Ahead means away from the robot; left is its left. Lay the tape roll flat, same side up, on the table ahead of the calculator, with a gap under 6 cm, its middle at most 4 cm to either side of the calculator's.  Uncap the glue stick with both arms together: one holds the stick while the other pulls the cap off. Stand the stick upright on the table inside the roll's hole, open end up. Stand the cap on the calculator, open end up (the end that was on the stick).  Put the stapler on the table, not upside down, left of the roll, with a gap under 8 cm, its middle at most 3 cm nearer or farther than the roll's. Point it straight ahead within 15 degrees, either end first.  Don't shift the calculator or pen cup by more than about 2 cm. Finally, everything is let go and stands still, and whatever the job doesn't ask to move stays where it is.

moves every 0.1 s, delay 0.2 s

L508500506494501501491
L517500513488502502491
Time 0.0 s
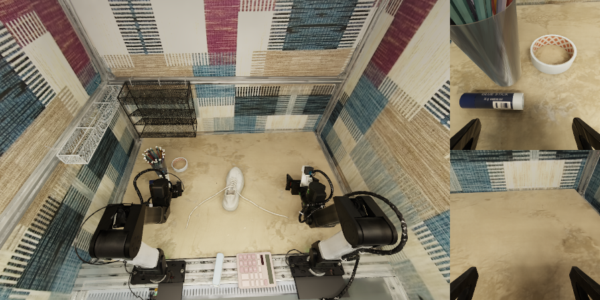C550 R584695371500530595600499500093 L427704367482552583598509516093

L525497523483502502483
L527495528479502502488
L524502524474502502483
L520509519470502502489
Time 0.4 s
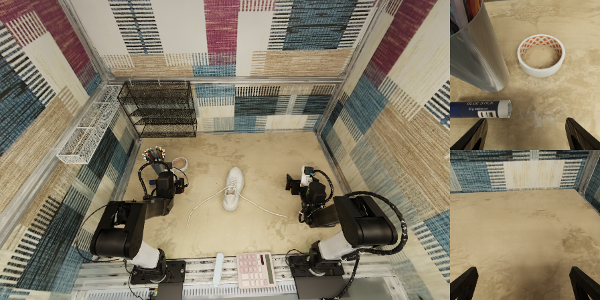C550 R584695371500530595600499500093 L433703373485559579599511511076

L517511516468502501483
L516510516468503500488
L515508516468504497483
L514507514469504495489
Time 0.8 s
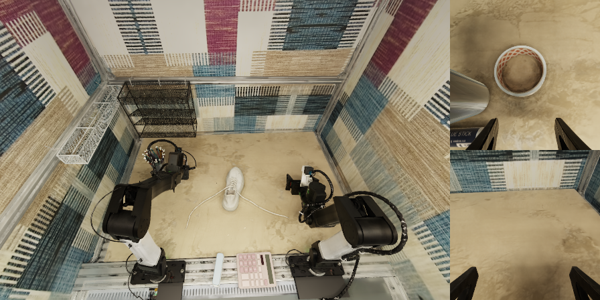C550 R584695371500530595600499500093 L439701385486576564599514505054

L509507503475503496494
L505507498477502495500
L501506496478502495500
L499503505481501495500
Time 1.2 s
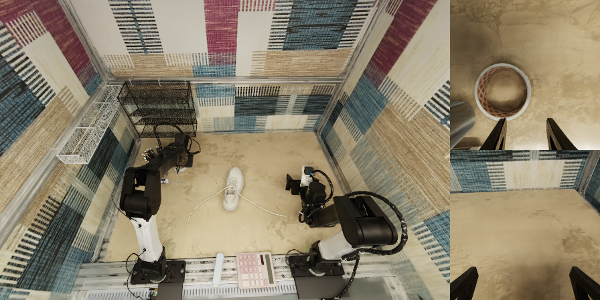C550 R584695371500530595600499500093 L444701395492588546599510498041

L498502504483501496500
L499503495487501497500
L499502493488501497500
L498501494489501497500
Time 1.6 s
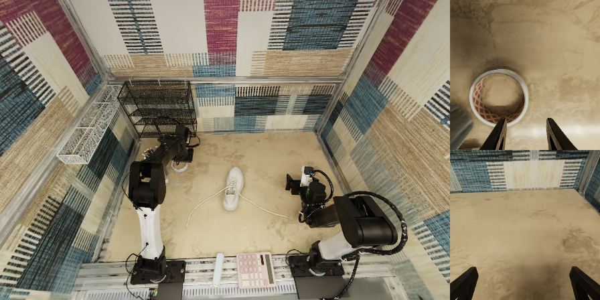C550 R584695371500530595600499500093 L445701399495594534600506497041

L497500501490501497500
L496500501491500497500
L496502499490500497500
L497501498490501497500
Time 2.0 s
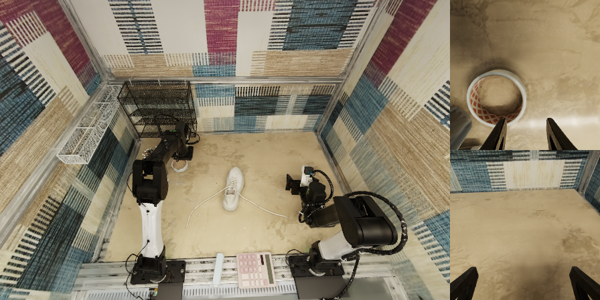C550 R584695371500530595600499500093 L445701401498596527600503496041

L497501496492501498500
L497502492493501499500
L498502490494501499500
L498501493496500499500
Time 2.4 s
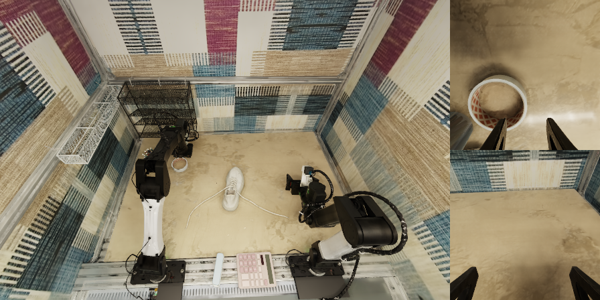C550 R584695371500530595600499500093 L444701402500598522600501496041

L498501495497500499500
L498500496497500499500
L498500497
L498500498
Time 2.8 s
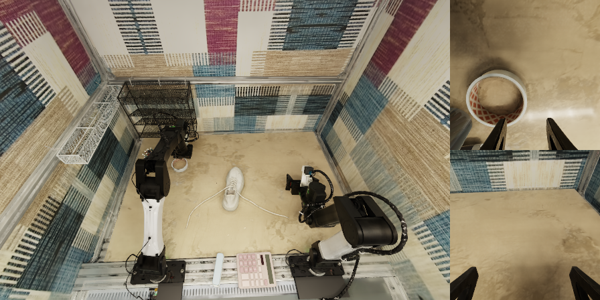C550 R584695371500530595600499500093 L444701401500598520600500496041

L499502498
L500502499
hold
hold
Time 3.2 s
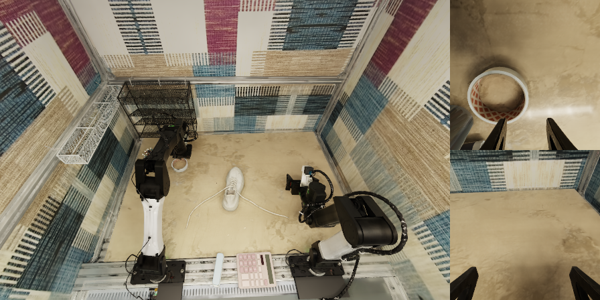C550 R584695371500530595600499500093 L444701401501598518600500496041

hold
hold
hold
L501508501501504500500
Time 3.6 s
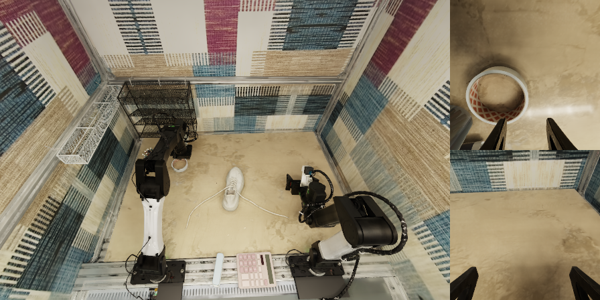C550 R584695371500530595600499500093 L444702400501598518600500496041

L501518502501508500500
L501528502500508500500
L500535501500507500500
L499533502501505500500
L499530502
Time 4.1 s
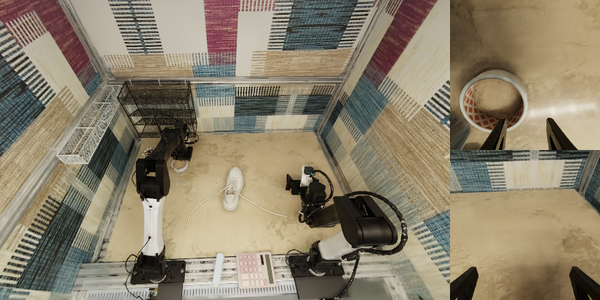C550 R584695371500530595600499500093 L444706400502598518599500490041

L499523503
L500518504
L500513502
L500510501
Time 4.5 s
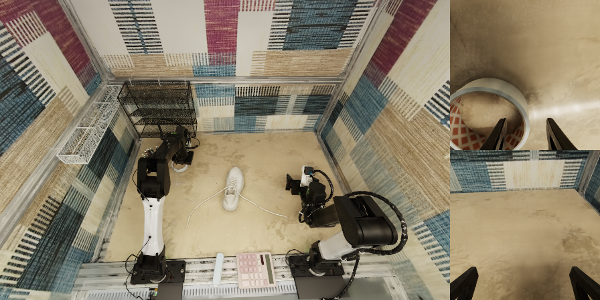C550 R584695371500530595600499500093 L444713400502598517599500486041

L499508499
L499508498
L499508497499500500460
L499508497499499500460
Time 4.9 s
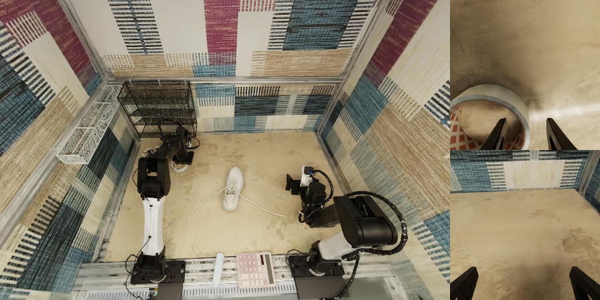C550 R584695371500530595600499500093 L444714402503598519599500486041

L499506497499499500482
L499505497
L499493497
L500481497
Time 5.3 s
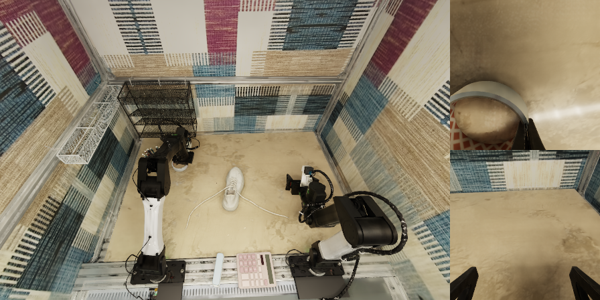C550 R584695371500530595600499500093 L444715401503598519599500486002

L502469493
L505457488500499501499
L512453481505498501499
L518448474510497502499
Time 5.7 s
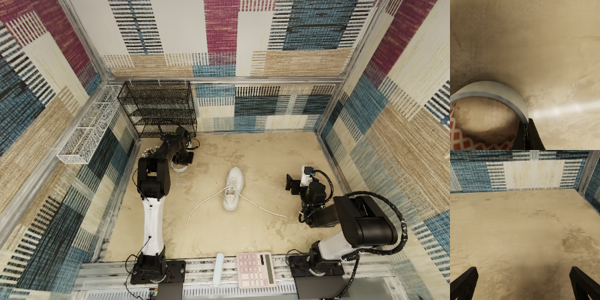C550 R584695371500530595600499500093 L444714399502599515599500486002

L522447468514497503499
L527449474517497503499
L526456479518497502499
L523463479517496502499
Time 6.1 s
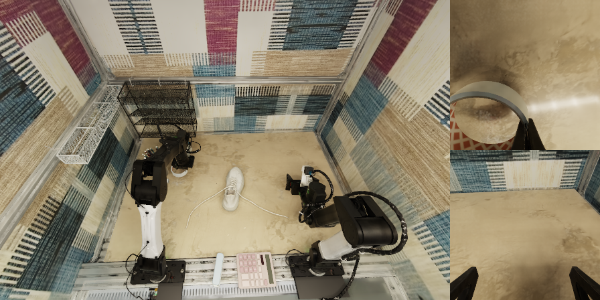C550 R584695371500530595600499500093 L449706386501598518599501487002

L521466478516496502499
L522466477516495503499
L523464478517496502499
L524465477516496502499
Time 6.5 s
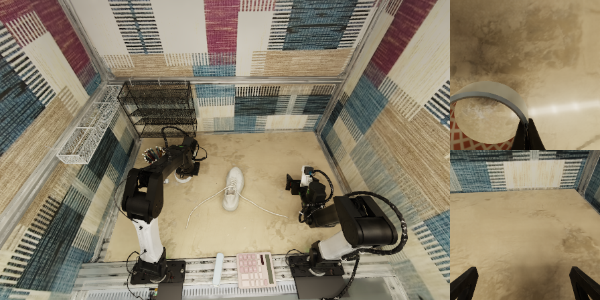C550 R584695371500530595600499500093 L456703376499597524599504488002

L523467476516496501499
L522469476515496501499
L522471474514496500499
L522471474514496500499
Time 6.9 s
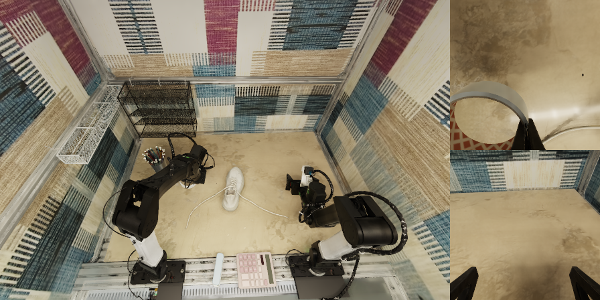C550 R584695371500530595600499500093 L464699365497595532599508488002

L523472474513497500499
L523474474513497500499
L523476473512497500499
L521478471510497500499
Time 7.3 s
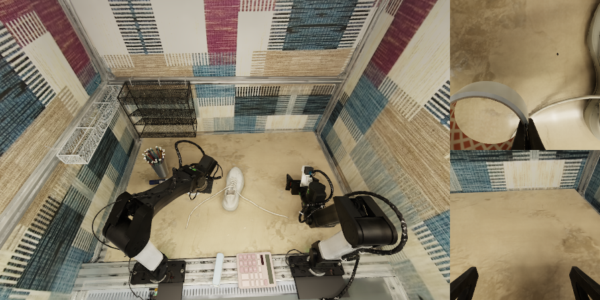C550 R584695371500530595600499500093 L474695353497592540599510486002

L521479471509498500499
L520481470508498500499
L520483469507499500499
L519484468507499500499
